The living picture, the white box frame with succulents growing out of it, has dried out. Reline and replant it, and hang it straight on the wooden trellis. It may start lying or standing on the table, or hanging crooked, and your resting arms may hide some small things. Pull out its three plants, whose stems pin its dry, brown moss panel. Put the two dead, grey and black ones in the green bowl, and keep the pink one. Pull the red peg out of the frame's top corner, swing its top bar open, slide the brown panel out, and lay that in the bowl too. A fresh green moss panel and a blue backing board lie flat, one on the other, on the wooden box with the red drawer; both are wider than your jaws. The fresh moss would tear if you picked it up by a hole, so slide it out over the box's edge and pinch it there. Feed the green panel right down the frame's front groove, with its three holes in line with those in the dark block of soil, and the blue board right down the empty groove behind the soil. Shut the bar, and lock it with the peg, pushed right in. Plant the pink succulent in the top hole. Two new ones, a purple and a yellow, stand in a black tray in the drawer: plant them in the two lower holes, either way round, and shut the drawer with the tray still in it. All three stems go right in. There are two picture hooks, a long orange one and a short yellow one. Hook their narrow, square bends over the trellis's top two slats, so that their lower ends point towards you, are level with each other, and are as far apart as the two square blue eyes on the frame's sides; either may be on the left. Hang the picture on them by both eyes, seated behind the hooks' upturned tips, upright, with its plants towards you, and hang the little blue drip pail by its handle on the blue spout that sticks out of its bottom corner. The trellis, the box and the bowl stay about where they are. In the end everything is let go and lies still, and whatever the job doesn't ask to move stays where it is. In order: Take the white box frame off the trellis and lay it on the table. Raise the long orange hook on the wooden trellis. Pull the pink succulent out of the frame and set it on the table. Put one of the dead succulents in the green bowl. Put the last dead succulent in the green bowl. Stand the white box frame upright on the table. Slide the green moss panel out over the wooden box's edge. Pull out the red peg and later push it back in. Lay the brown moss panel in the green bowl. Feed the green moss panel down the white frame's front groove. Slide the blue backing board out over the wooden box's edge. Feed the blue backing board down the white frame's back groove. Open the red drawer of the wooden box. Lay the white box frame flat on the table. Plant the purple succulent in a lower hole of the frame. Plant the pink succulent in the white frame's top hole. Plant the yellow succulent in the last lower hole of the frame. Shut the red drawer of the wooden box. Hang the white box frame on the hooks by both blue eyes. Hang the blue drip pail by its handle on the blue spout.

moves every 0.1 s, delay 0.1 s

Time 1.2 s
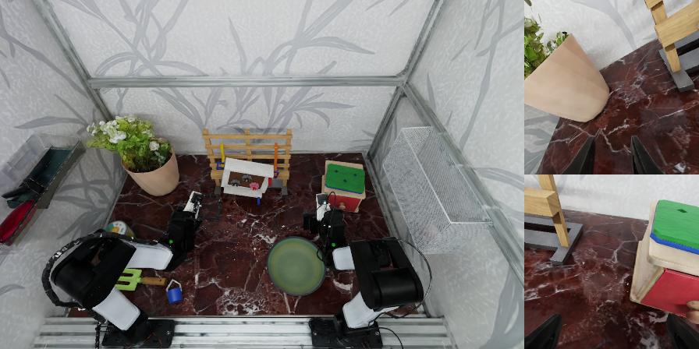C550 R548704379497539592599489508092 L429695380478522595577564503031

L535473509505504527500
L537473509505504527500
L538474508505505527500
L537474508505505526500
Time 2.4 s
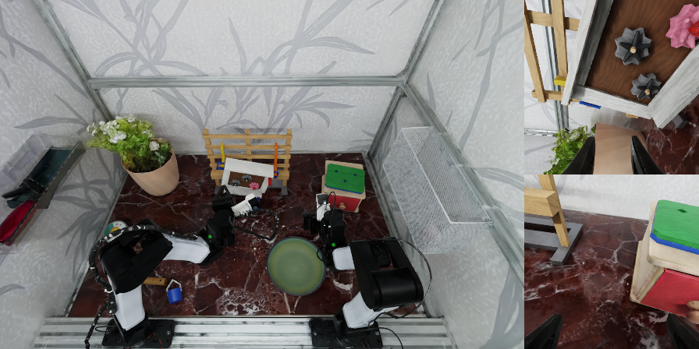C550 R548704379497539592599489508092 L465680385492503600511599498031

L535482505503505522500
L530487505502505519500
L520492503501503513500
L518493503501503511500
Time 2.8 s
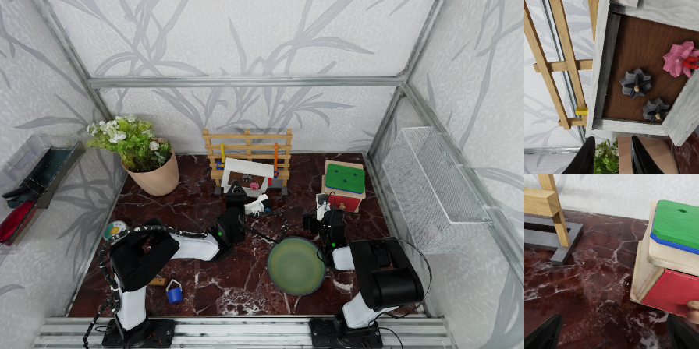C550 R548704379497539592599489508092 L473676386496500600491600500031

L518493503501503510500
L520493503501504509500
L519494503500504508500
L518494503500504507500
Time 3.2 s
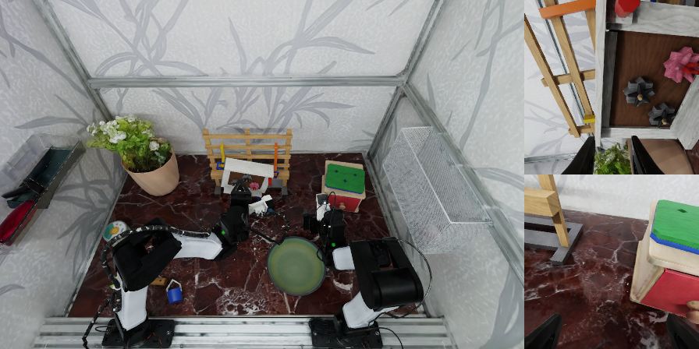C550 R548704379497539592599489508092 L477675386498499600482598500031

L515496503500503505500
L515496502501503505500
L516496502501503505500
L516496502501504505500
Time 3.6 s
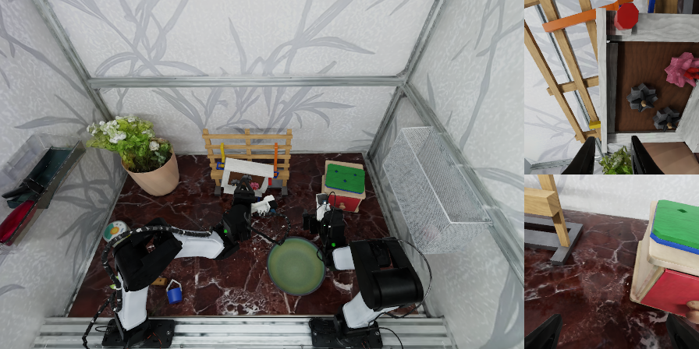C550 R548704379497539592599489508092 L479674387499499600476597500031

L514495502501503503500
L511495501
L510496501
L509497501
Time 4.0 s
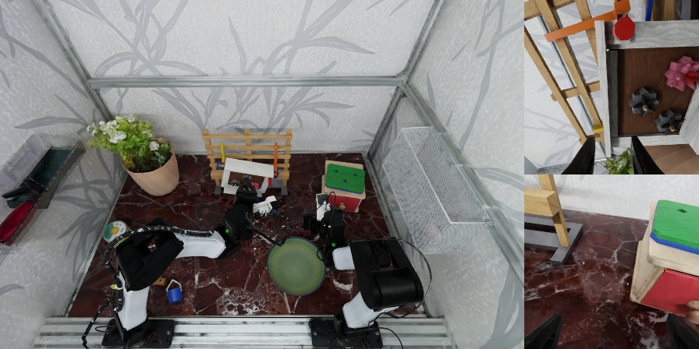C550 R548704379497539592599489508092 L480674387501499600473596501031

L508497501
L508496502
L507497501
L505498501
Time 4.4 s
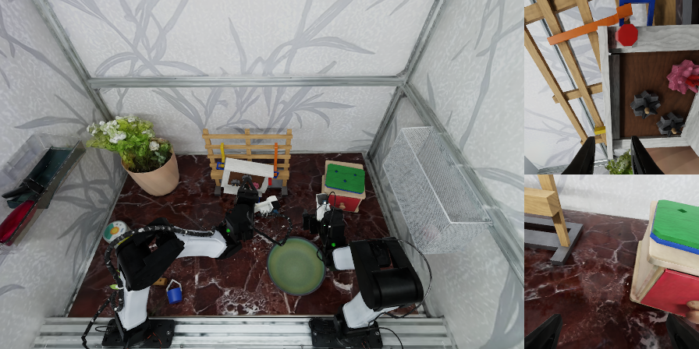C550 R548704379497539592599489508092 L482673387502499600474597502031

L502500500
hold
hold
hold
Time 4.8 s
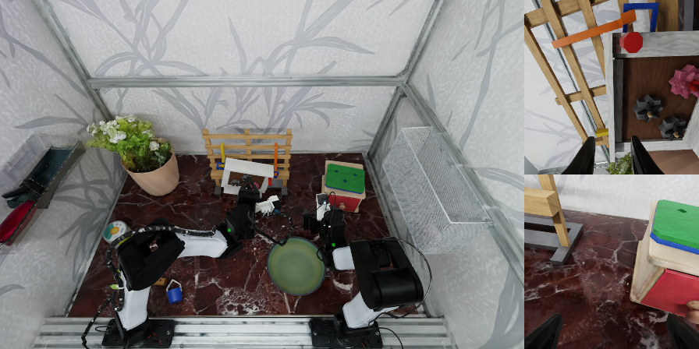C550 R548704379497539592599489508092 L482673387502499600474597502031

L499499509501500499500
L499498516
L498498519502499499500
L496497519
L494497517
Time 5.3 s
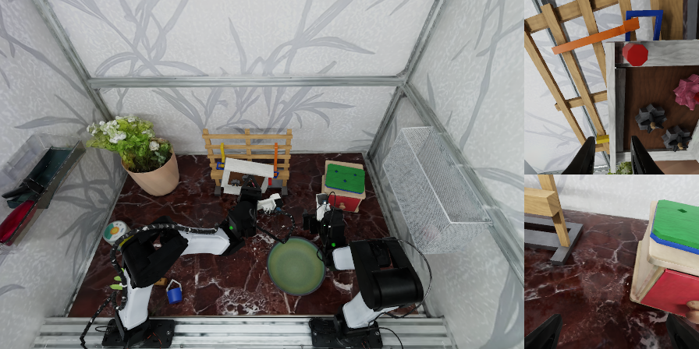C550 R548704379497539592599489508092 L484673391503498600474597503031

L496496515
L496496513
L496498511
L496500511
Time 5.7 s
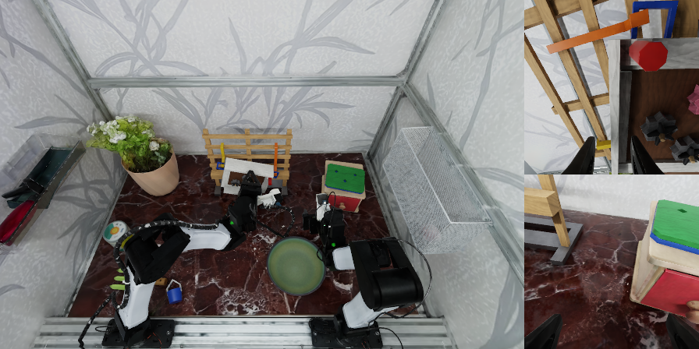C550 R548704379497539592599489508092 L484672394503497600475597504031

L496500512
L496500511
L495500509
L495500506
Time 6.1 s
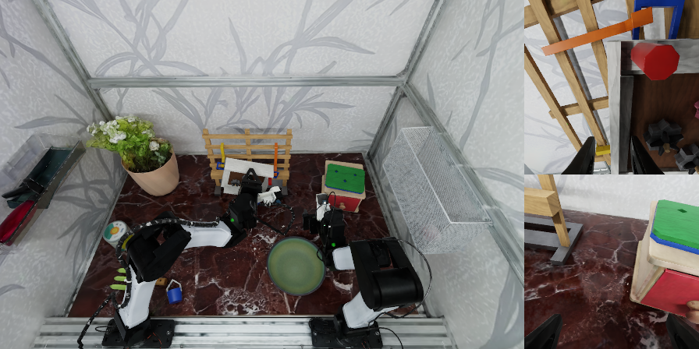C550 R548704379497540592599489508092 L484672397503497600475597504031

L495500504
L495499504
L495499504
L496499503
L497499502
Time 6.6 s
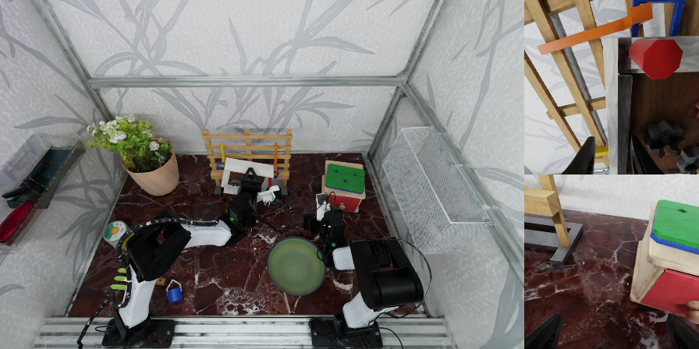C550 R548704379497540592599489508092 L483672398502497600475597503031

hold
hold
hold
L500500500501500499470
L500500500501500499470
